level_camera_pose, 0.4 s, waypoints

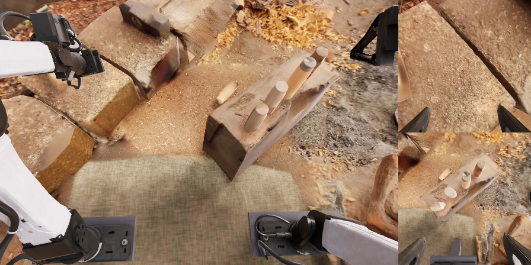R 286 242 226, -1 88 48, 100 -1 3, 92. L -352 549 439, -15 81 57, 96 -2 28, 78. Camera 784, 1 93 37, 100 -1 0
R571561307499588548600499503092 L412637360485581557596498528078

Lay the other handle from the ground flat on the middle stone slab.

R571560307 L455643359511577563599496487078
